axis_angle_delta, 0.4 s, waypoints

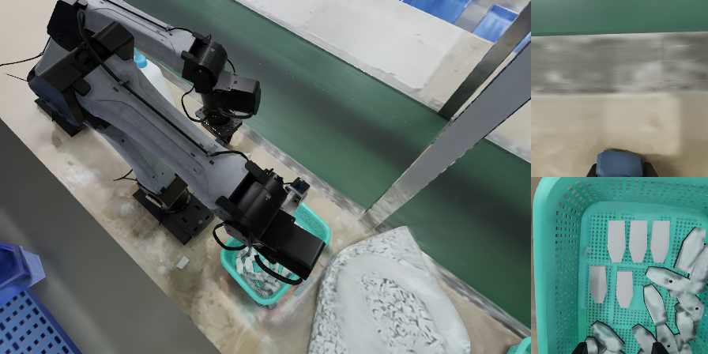R 66 -463 82, 21 1 -98, -1 -100 -1, 41. L 204 -186 18, -1 1 -100, -3 -100 -1, 28. Camera -54 -553 645, 34 29 -89, 65 -76 0

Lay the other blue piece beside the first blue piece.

right position: 0.0 0.0 0.0; gripper: 2.2
left gripper: 4.2
